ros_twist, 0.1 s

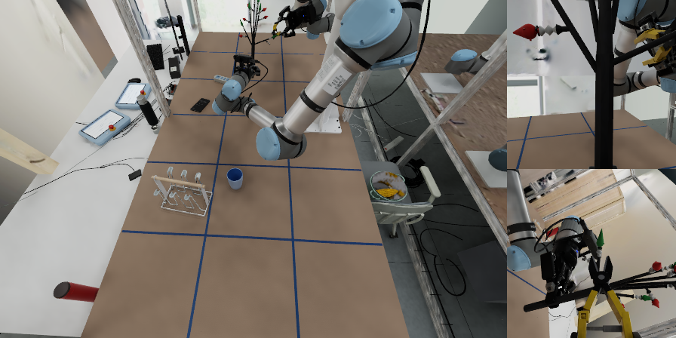R 294 -116 487, 75 65 -13, 35 -22 91, 51. L 421 18 368, -26 -95 -17, -96 26 0, 15. Camera 373 1108 1006, 2 -57 -82, -100 -4 0

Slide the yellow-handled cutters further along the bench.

right_twist: {linear: {x: 0.014, y: 0.034, z: 0.009}, angular: {x: 0.05, y: 0.13, z: 0.00}}
right_gripper: {position: 0.050}
left_twist: {linear: {x: 0.000, y: 0.000, z: 0.000}, angular: {x: 0.00, y: 0.00, z: 0.00}}
left_gripper: {position: 0.000}
